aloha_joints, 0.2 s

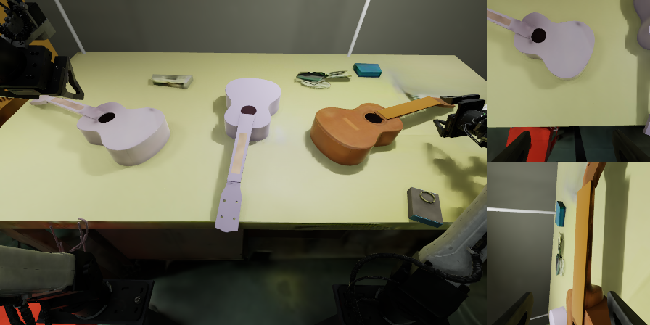R joints -42 128 86 14 -44 63, 509 -601 116, 94 8 -33, -32 -15 -94, 71. L joints 13 77 99 -83 6 12, 278 348 311, 50 1 -87, 1 -100 0, 80. Camera -85 -3 553, 65 1 -76, 2 -100 0
[0.232, 1.341, 1.726, -1.446, 0.108, 0.201, 0.85, -0.732, 2.235, 1.508, 0.253, -0.759, 1.106, 0.76]

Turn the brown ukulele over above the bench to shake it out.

[0.232, 1.341, 1.726, -1.446, 0.108, 0.201, 0.85, -0.692, 2.404, 1.607, 0.457, -0.836, 1.312, 0.77]
